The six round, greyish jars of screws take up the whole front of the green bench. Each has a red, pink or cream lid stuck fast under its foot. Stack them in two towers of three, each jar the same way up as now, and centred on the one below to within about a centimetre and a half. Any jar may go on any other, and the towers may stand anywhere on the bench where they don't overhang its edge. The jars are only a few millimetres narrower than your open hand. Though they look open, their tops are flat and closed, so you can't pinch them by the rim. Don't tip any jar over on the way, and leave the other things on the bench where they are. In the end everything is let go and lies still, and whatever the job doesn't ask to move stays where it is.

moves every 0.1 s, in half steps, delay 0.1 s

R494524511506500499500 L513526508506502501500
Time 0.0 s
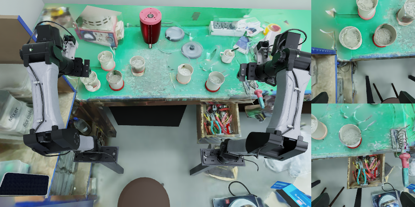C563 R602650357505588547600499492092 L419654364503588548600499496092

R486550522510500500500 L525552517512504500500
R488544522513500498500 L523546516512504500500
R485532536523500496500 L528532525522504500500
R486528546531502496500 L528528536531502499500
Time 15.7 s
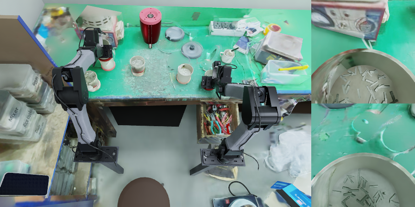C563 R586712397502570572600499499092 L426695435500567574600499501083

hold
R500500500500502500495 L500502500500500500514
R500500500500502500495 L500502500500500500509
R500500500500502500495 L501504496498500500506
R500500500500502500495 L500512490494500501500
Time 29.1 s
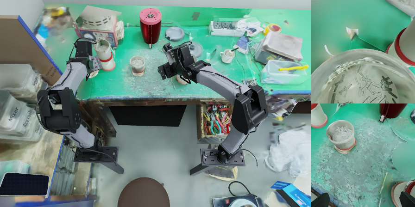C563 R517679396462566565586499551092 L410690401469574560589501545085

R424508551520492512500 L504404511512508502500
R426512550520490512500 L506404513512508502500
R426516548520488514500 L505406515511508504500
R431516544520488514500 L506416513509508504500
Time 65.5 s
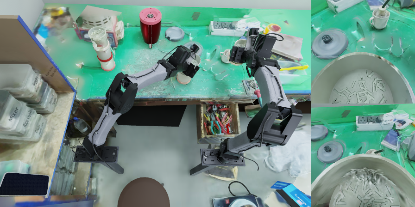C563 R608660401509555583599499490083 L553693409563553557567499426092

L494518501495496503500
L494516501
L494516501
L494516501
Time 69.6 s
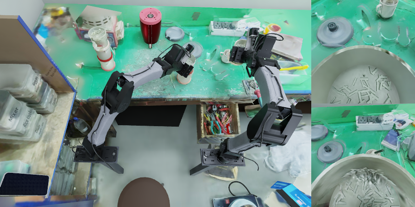C563 R608660401509555583599499490083 L545695409559559554568499427085

L514470503507502493500
L511478506507500493500
L511484504505500495500
L509486504505500495500
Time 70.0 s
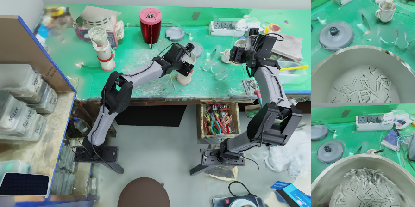C563 R608660401509555583599499490083 L545692409560557556568499427085

L508492501
L506494501
L504496499
hold
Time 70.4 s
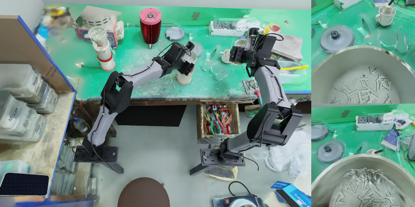C563 R608660401509555583599499490083 L546690410561555557568499427085

hold
hold
hold
hold
hold
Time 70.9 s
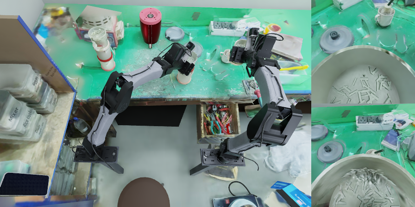C563 R608660401509555583599499490083 L546690410562555557568499427085

hold
L500510500
L500518500
L500524500
L498532500
L496542497
L495552495495500505500
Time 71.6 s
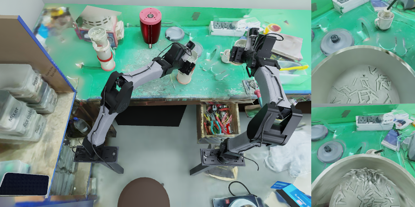C563 R608660401509555583599499490083 L547689411563552558568499427085

L495554495493500505500
L495550495493500505500
L495548495495500505500
L495548495493500505500
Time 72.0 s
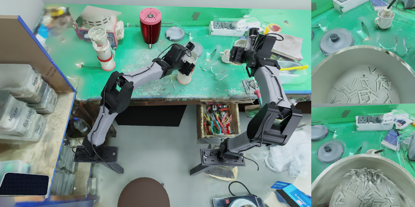C563 R608660401509555583599499490083 L547690411563552558568499427085

L495548495493500505500
L495546495493500505500
L495546495493500505500
L495542495493500507500
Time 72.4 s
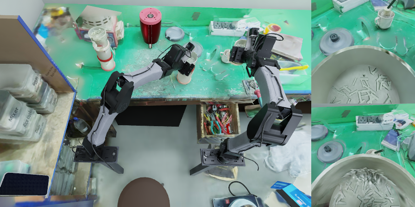C563 R608660401509555583599499490083 L547692410563552558568499427085

L496532497495500505500
L498524500
L500524500
L500522500
L500522500
L500520500
L500520500
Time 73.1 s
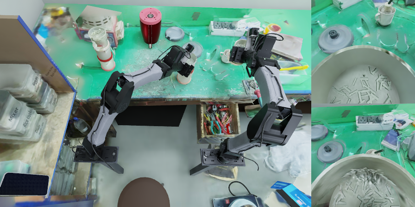C563 R608660401509555583599499490083 L546693410562553557568499427085

L500518500
L498512500
L498506498
L498506498
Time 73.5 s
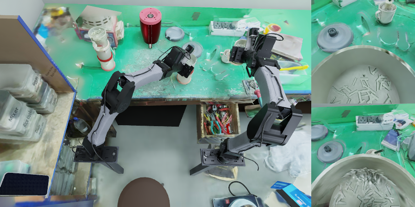C563 R608660401509555583599499490083 L546695410562554557568499427085

L498504498
L498504498
L498504498
L498504498
L498504498
L498506498
L498504498
L498504498
L498504498498500502514
L498504498498500502508
L498504498498500502505
L498504498
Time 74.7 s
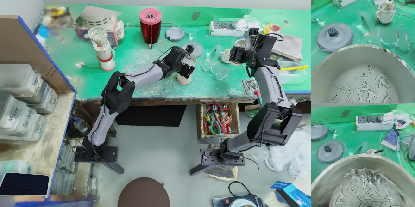C563 R608660401509555583599499490083 L546695410562554557568499427092

L498504500
L498504498
R484498501502496500500 L486492487
R467498504502494500500 L474482475
R448498505500490500500 L457466458
R430496508502486500500 L444434449
R438496507502488500500 L457410460507500493500
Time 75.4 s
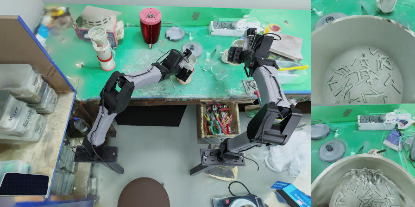C563 R604660402507555583600498492083 L542700406559559555568499427092

R438494505502490502500 L452404463508496491500
R436494505502490502500 L442420463505494495500
R426494507502488502500 L428436459500490498500
R444494504502492502500 L444448472500492498500
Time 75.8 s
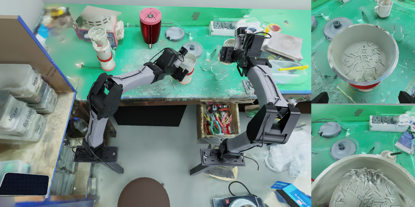C563 R593661403501555583600499500083 L535689400560556556568499427092

R446494506502492500500 L435452480500488500500
R444494508502492500500 L418462483498484502500
R429494511502490500500 L400468478493480505500
R441494512502492502500 L415468487495482503500
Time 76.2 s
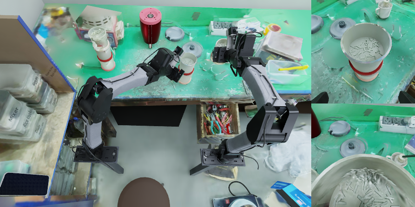C563 R584661404496556583600498506083 L528683395559556558570500429092

R441490514504492503500 L410464494496482501500
R442482516506492503500 L404472491495480503500
R428478517508490501500 L389478484491478504500
R440472518508492501500 L411478488493482505500
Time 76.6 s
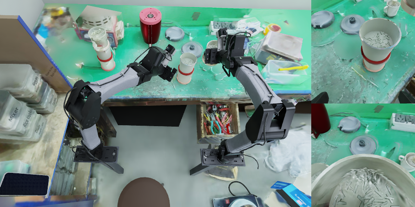C563 R574664404490558581599499513083 L517679393554558561575500434092

R440468520510492502500 L409476487495482503500
R439464521511492504500 L405480485493482503500
R431466522509492504500 L393486483491480504500
R440468520509492504500 L409484486493482505500
